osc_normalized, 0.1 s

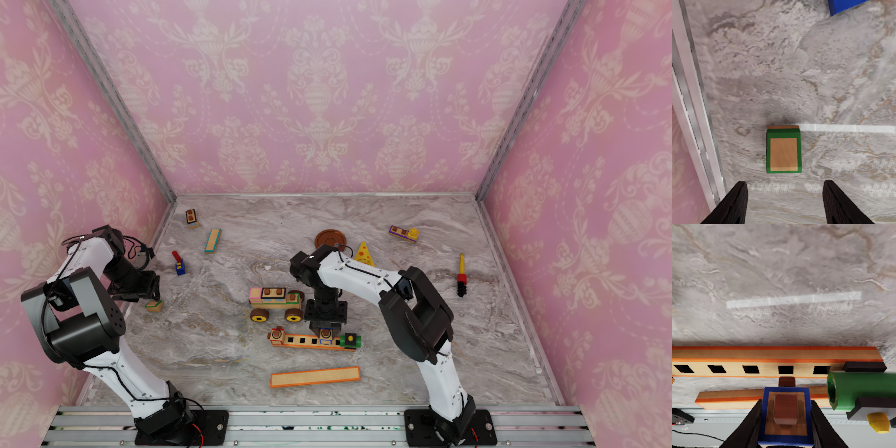R 198 -23 57, -33 2 -94, -7 -100 0, 31. L 298 478 64, -1 0 -100, 4 -100 0, 55. Camera -114 -57 872, 64 1 -77, 0 -100 -1

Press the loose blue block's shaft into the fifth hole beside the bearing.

[-0.005, -0.003, -0.009, -0.003, 0.003, 0.000, 0.56, 0.000, 0.000, 0.000, 0.000, 0.000, 0.000, -0.19]
